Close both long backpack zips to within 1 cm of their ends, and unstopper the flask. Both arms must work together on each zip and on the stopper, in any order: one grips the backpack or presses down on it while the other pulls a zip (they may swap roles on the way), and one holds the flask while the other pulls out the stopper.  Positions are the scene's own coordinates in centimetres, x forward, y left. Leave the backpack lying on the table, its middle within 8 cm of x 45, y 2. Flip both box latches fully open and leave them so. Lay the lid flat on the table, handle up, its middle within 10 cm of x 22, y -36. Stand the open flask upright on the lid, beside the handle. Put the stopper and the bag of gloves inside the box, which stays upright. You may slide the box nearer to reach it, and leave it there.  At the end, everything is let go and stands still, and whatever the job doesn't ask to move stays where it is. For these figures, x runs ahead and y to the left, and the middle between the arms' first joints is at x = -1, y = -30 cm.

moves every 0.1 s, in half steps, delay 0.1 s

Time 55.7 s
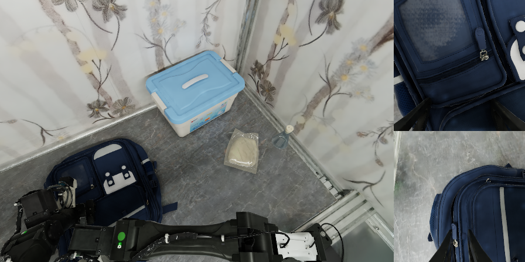C560 R434673244457586474449500586023 L401687284490590543598502518085

R515528510507510483500 L530592444468504487500
R517528514507510483500 L530592444468504487500
R519528515509510484500 L530592444468504487500
R521528516509510484500 L530592444468504487500
R523528517509508484500 L532592445468504487500
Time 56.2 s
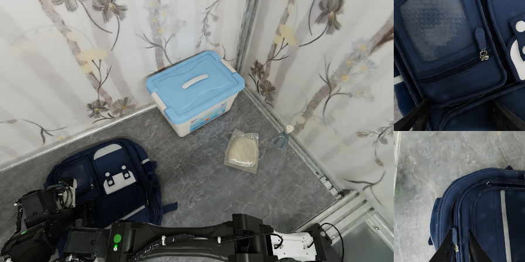C560 R433673243457586474450501586023 L401687284490590543598502518085

R523528517509508484500 L530592444468504487500
R522528519509508484500 L530592444468504487500
R518524517508508486500 L530592444468504487500
R514516512505506491500 L530592444468504487500
R507508508505504496500 L530592444468504487500
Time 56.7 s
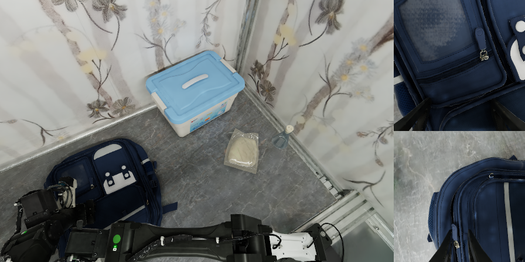C560 R435676245461589477452502588023 L401687284490590544598502518085

R503502504 L530592444468504487500
L530592444468504487500
L530592444468504487500
L530592444468504487500
L530592444468504487500
